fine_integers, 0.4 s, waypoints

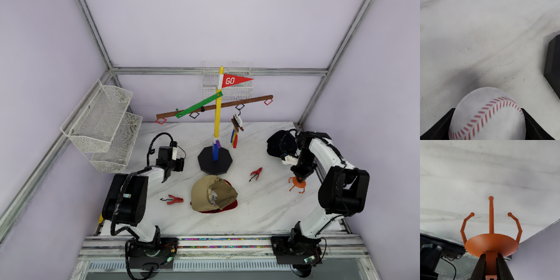R 256 -367 122, -22 -13 -97, 54 -84 -1, 12. L 403 246 59, 70 -12 -70, -18 -98 0, 71. Camera -130 74 885, 64 -2 -77, -1 -100 1
25561,-36680,12193,29282,8602,-3830,1162,40329,24601,5945,28287,-2515,11827,7150

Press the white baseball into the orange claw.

23434,-32925,12413,30330,5304,-4278,0,34312,24237,6321,28236,-3117,11310,6044
